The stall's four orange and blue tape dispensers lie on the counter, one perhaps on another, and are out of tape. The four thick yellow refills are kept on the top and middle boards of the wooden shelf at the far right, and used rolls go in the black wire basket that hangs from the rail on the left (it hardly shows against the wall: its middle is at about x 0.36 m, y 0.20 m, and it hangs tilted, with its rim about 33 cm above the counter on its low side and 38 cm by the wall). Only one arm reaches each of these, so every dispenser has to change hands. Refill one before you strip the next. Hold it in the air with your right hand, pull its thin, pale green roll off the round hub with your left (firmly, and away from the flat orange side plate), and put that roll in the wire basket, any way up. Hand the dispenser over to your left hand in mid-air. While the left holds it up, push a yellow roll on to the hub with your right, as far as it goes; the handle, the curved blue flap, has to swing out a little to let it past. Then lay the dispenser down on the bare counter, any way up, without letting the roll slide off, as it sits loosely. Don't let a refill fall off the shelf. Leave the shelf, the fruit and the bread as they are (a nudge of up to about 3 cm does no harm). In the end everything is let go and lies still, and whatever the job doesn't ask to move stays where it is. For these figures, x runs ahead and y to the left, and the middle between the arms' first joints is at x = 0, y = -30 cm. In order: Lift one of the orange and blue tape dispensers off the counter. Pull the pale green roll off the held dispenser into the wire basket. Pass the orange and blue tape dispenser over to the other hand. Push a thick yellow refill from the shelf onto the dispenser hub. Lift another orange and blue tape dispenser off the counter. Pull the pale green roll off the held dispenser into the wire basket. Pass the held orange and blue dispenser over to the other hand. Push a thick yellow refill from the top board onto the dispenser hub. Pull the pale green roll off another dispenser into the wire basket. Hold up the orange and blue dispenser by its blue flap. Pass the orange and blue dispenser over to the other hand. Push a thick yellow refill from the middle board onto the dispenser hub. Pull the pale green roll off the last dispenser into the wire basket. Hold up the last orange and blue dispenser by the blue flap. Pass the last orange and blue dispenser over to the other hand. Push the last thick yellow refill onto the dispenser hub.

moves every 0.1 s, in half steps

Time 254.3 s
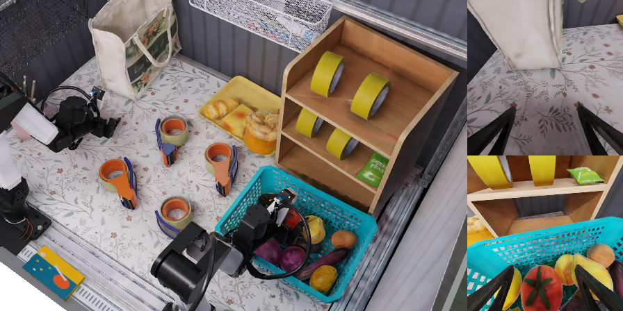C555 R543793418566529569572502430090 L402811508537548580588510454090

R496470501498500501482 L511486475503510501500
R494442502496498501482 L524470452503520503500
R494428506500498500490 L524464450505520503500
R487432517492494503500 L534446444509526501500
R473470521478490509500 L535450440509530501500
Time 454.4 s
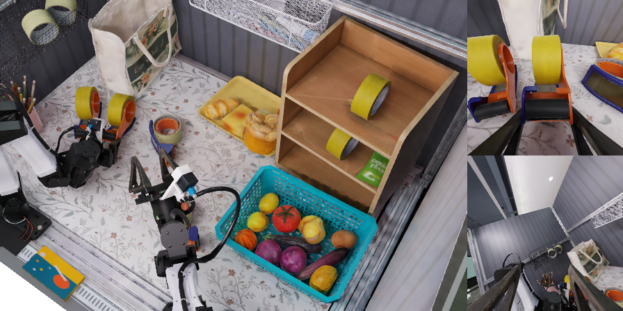C555 R454723412469443576567543560071 L409807481528531591596499471061

L498496501
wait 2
L503496501
L503496501
L503496501
L503496501
L503496501
L503496501501500497521
L502496499501500497521
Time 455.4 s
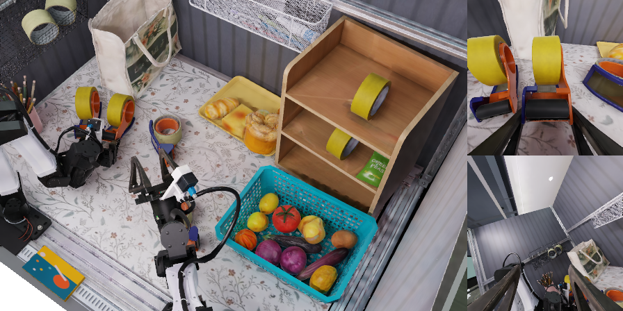C555 R454723412469443576567543560071 L409806481527530592596499472071

L502496499501500497519
L501510496
L500518494494504506500
L500518494494504508500
L496510474494504506500
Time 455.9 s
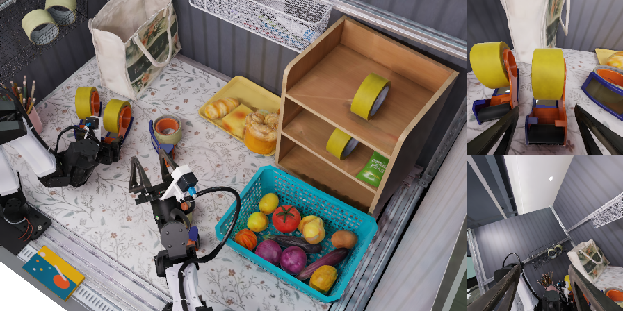C555 R454723412469443576567543560071 L409804482527528592596497473080

L494498456494506506500
L494466445492508507500
L494446443489508512500
L505454469483514525510
L521474493479520539510
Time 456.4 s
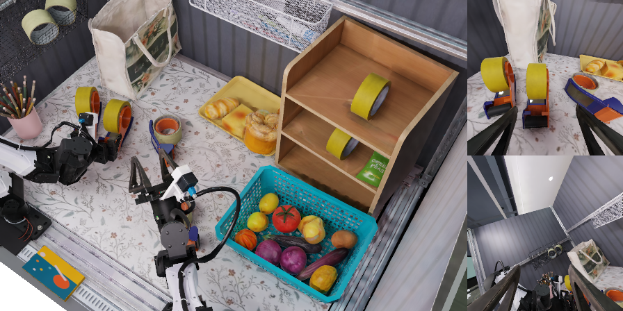C555 R454723412469443576567543560071 L412790474535528589594493466087

L534506506472530549506
L542520507469540552500
L554516503469546546500
L561512501470552542500
L565512500469554540500
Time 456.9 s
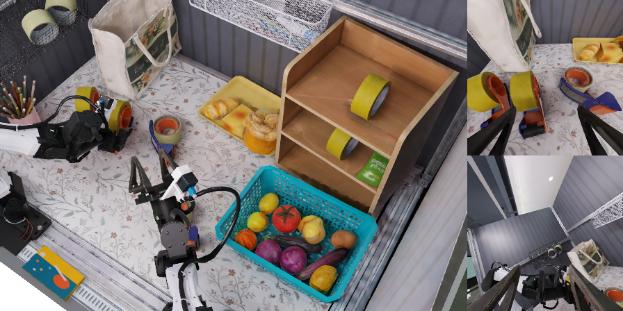C555 R454723412469443576567543560071 L420787479541548577586507449089

L565510500470554537500
L567508499470554535500
L566508497471554535500
L565508498471554533500
L563508498471554533500
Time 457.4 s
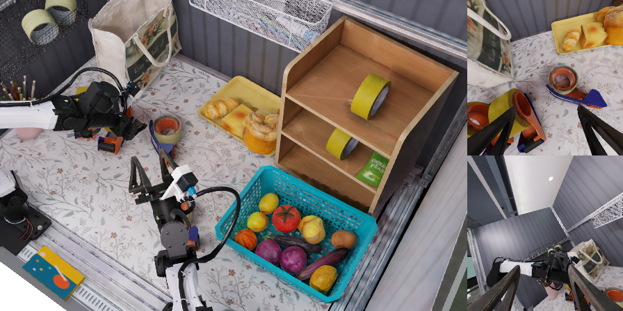C555 R454723412469443576567543560071 L432784483549567556567512427089

L559508500471552533500
L556510498471552535500
L553514495470550535500
L547516495470548537500
L542520494468546538500
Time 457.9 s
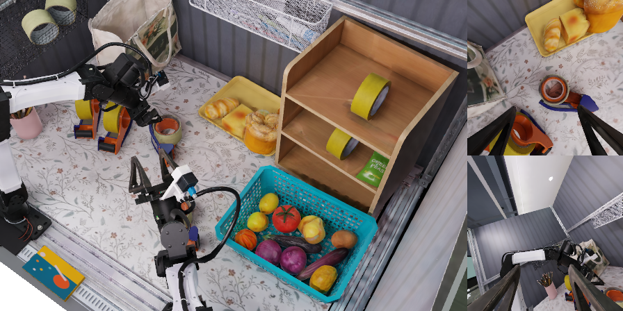C555 R454723412469443576567543560071 L444782488547581534544512411089

L535522493467544540500
L531526492464542539500
L523528486466538537500
L508532480468532532500
L497538472473524526500
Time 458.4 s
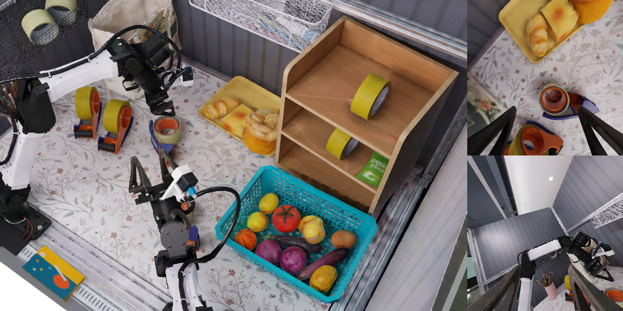C555 R454723412469443576567543560071 L454782493538591517524508403089

L492538469477518520500
L492538471480512515500
L501534477482510510500
L506530479484508508500
L509528482485508507500
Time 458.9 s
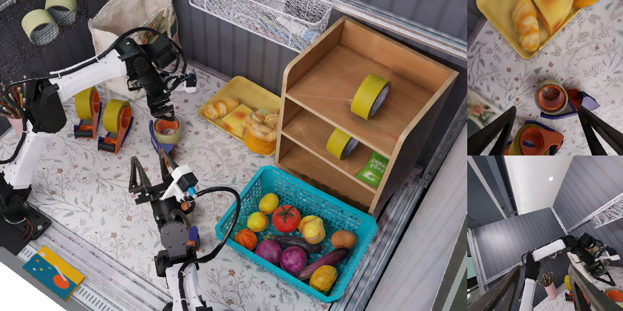C555 R454723412469443576567543560071 L453786492531595509517504402089

L511528482487508506500
L508526480487508504500
L504522480487506504500
L502518480489504504500
L502514480489504504500
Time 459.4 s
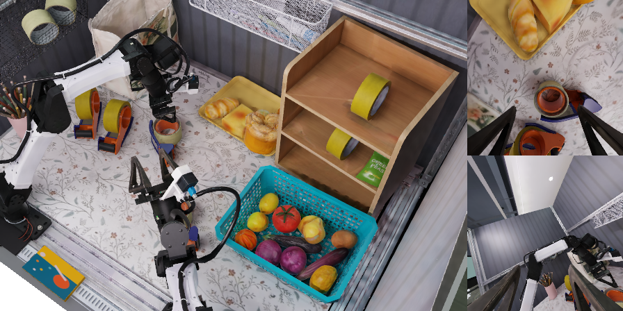C555 R454723412469443576567543560071 L454788492530595507515503401089

L502514480489504504500
L502514480490504501500
L501516483491504503500
L498512486492502503500
L497512491494502502500
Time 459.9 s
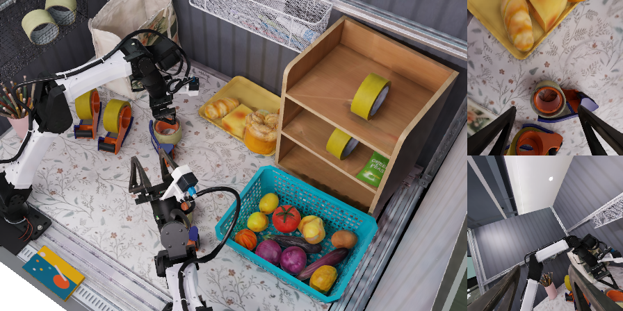C555 R454722412469443576567543560071 L455789491530595503514499401089

L498506494
L499502498
hold
hold
hold
hold
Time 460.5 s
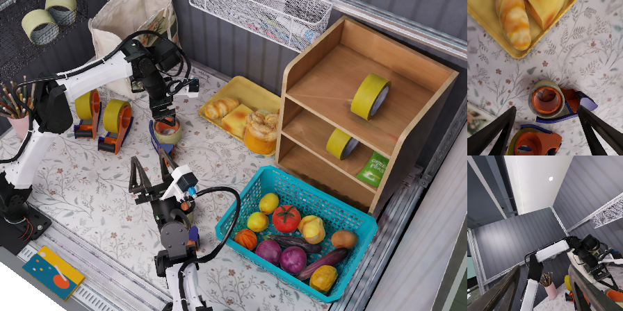C555 R454722412469443576567543560071 L454789490529596502513498401089

hold
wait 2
L512526504502496499500
L523554507
L526558508502494499500
L535566510502492499500
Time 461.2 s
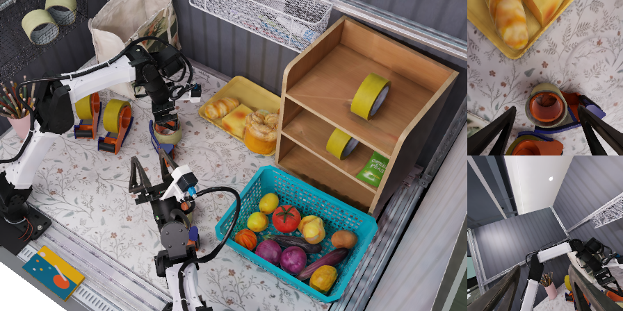C555 R454722412469443576567543560071 L455795490528596501514497401089

L539574510502490499500
L533564510502490499500
L527562510503490501500
L523556511503490501500
L501532515506490498500
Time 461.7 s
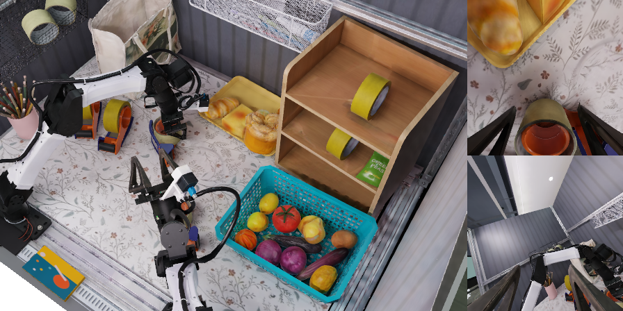C555 R454722412469443576567543560071 L460808491528596501517496401089

L475514514506490498500
L459500511506492498500
L465466516510494492500
L473450521511494488500
L478456522511494490500
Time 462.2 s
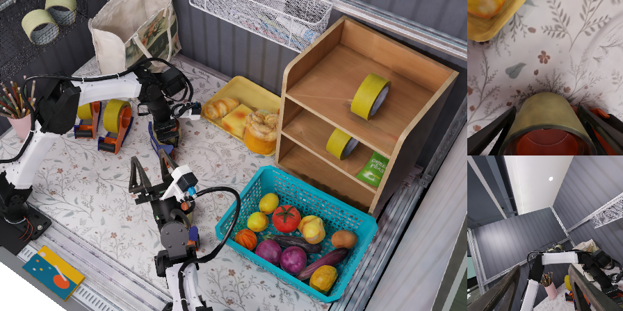C555 R454722412469443576567543560071 L453813489525597500519495402089

L485464518510498491500
L487466513510498492500
L492464513510498492500
L494466508507500496500
L495470504
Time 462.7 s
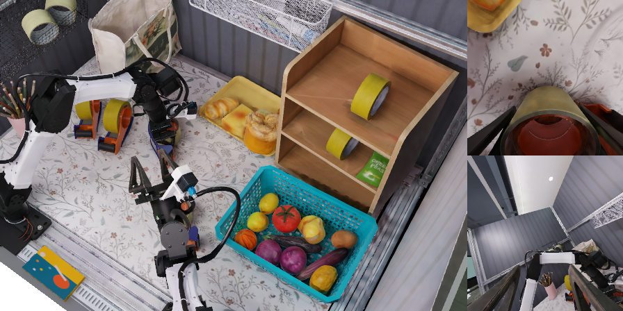C555 R454722412469443576567543560071 L451813489527596501519496402089

L494474500503502501500
L493474498
L493474498
L496474499
L496474499
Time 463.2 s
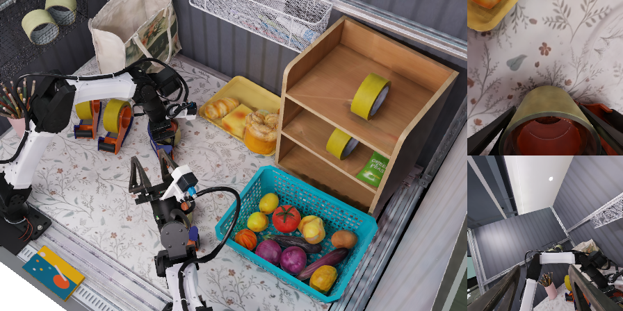C555 R454722412469443576567543560071 L450813488526597501518496402089

L496474499
L496474501
L499476504
L502480506
L506488506
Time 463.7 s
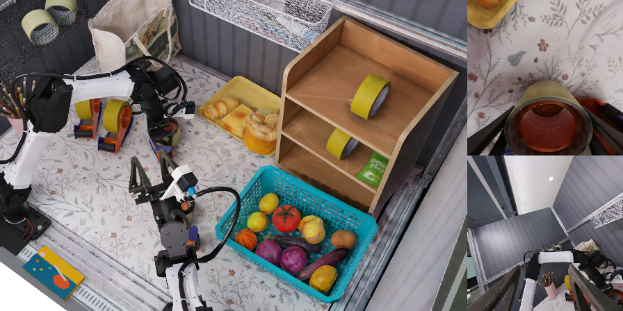C555 R454722412469443576567543560071 L449811488525597501518496402089

L506492506
L506496506
L506498504
L506498504
L503500503
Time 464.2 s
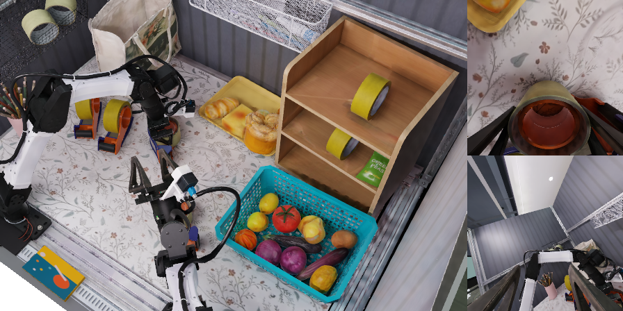C555 R454722412469443576567543560071 L449810488526597502518497402089

L503500503
hold
hold
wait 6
L500502500500500500495
L500502500500500500495
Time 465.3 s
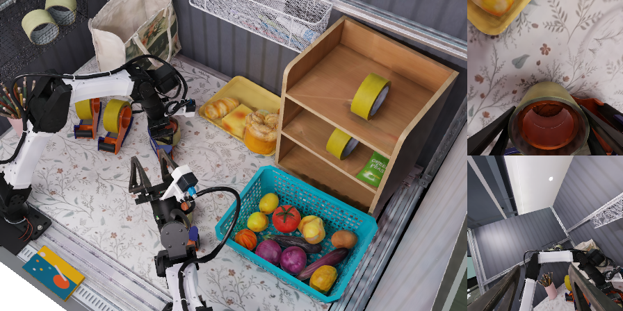C555 R454722412469443576567543560071 L450810488526597502518497402088

L500502500500500500494
L499502498500500500494
L499502498500500500495
L497502499498500501495
L497502499498500501507
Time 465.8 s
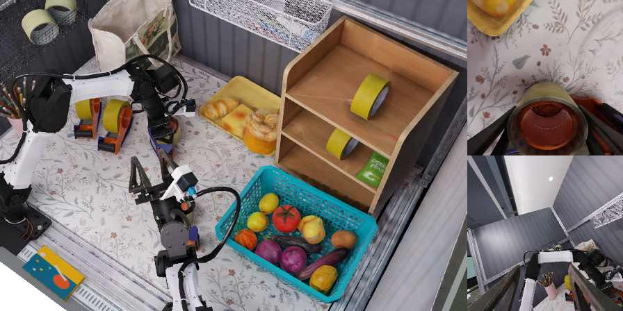C555 R454722412469443576567543560071 L450810489526596502518498402085

hold
hold
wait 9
R502500527498494494500 L499478496
R506500551496490489500 L499456496
R506496563494486487500 L497430484492490494500
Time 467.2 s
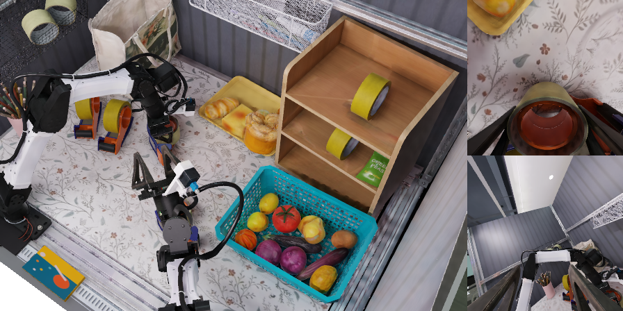C555 R456724417467445577569542559071 L450807488526597502518497402085

R497492560494480489500 L497414472485480488500
R489486531499478492500 L491428467484480489500
R489482510503484495500 L491422461480474485500
R491488497503488497500 L493422454475470483500
R494488496504492499500 L489426449469464483500
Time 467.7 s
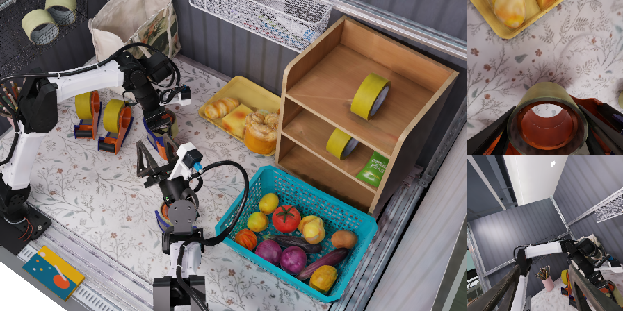C555 R454724424459450576566541563071 L450794483533594497530486406085

R497488497 L484432446465460482500
R500490500 L484438444461460483500
R500492500 L485442442458462482500
R503496501 L488442443458462482500
L489442441456464483500
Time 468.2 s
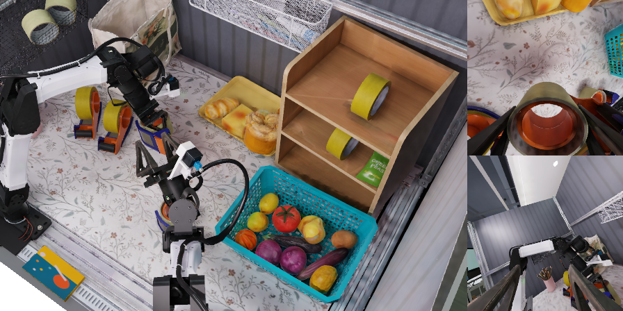C555 R454723423457448574564540565071 L448783473544589486548464420085

L491438442454466482500
L494438443454466482500
L491438442452468482500
L493438439450470483500
L494436439450472483500
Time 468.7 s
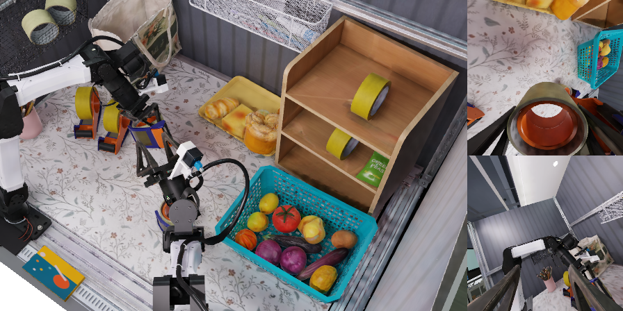C555 R454723423457448574564540565071 L446772464555580475558442442085

L495434441448474483500
L498432437448476483500
L499430433446478482500
L498428431446480482500
L498424429445484480500
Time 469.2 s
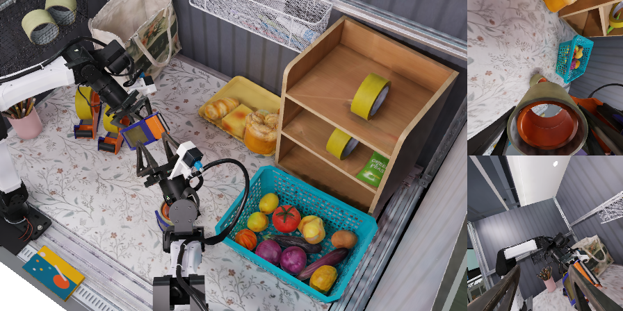C555 R454723423457448574564540565071 L444760454565567464561426471085

L499418427445488480500
L498416425445490480500
L502434442456494483500
L504438442463498483500
L503442446467502482500
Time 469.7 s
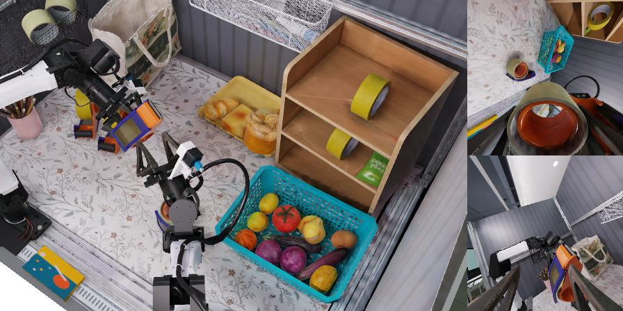C555 R454723423457448574564540565071 L442749444573552456557418496085

L501446447469504483500
L501446451473504482500
L503450459477506482500
L503458463482506485500
L505464469485506486500
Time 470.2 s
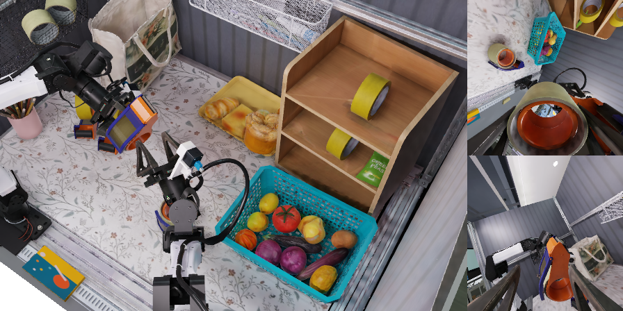C555 R454723423457448574564540565071 L442742438576543451552415508085

L503470472489506487500
L502470474489508487500
L502470474491508486500
L502472474491508486500
L503476476493508485500
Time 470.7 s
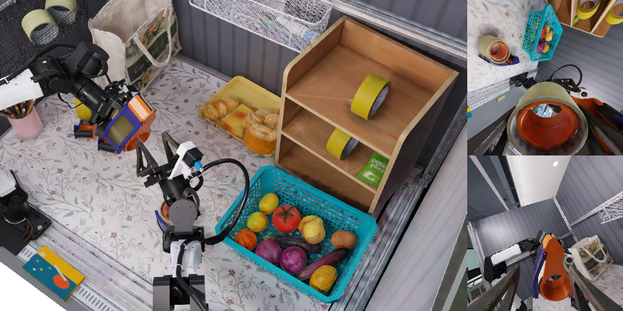C555 R454723423457448574564540565071 L441739436577538449550414512085

L502478480496508487500
L503482484496508489500
L504486486497508491500
L502486487499508490500
L503486489499508490500
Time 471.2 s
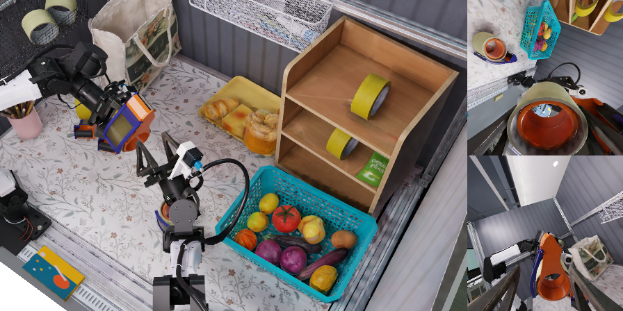C555 R454723423457448574564540565071 L441737435578536448549414513085

L503488489499506492500
L502492493500504494500
L501496496
hold
hold
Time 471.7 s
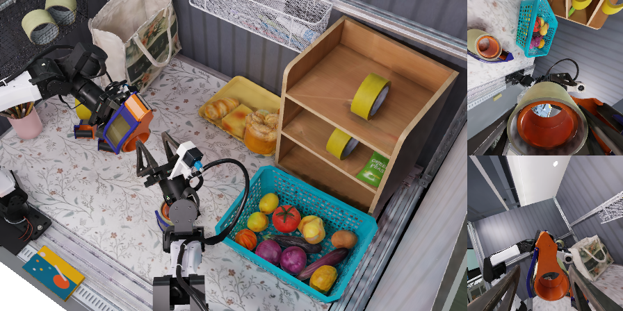C555 R454723423457448574564540565071 L442736434577533446546412512085

hold
hold
R492484526497498503500
R481470551495496504500
R476466561493496504500
R476478554491498503500
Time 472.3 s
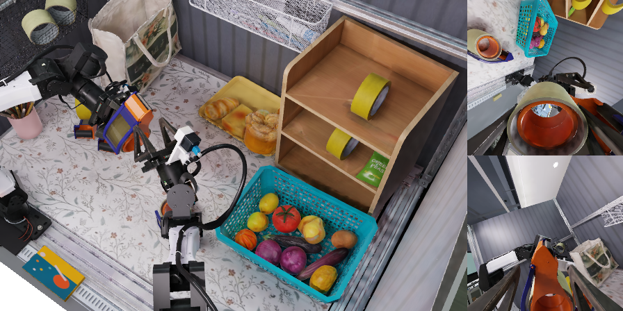C555 R452717430457447574563541566071 L442736434577533446546412512085

R480492542490500501500
R487500530492502501500
R487502525494502500500
R486502521
R485498520
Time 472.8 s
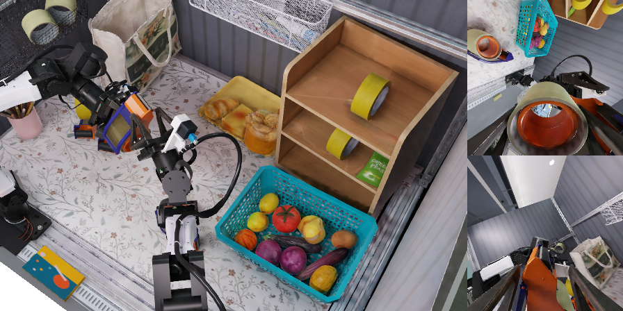C555 R450715436459449576563544564071 L442736434577533446546412512085

R487496517
R491494505501500496500
R496490493505500496500
R494494489505500496500
R494494489505500496500
R495494491505500496500
R494494489505498496500
R494494489505498496500
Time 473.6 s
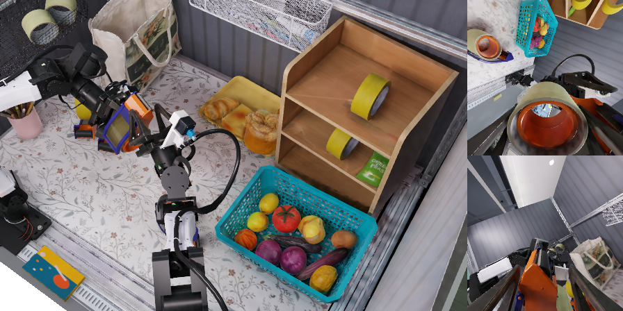C555 R450714437459449576563544564071 L442736434577533446546412512085

R495494491
R495494491
R497494491
R497496492
R498498494
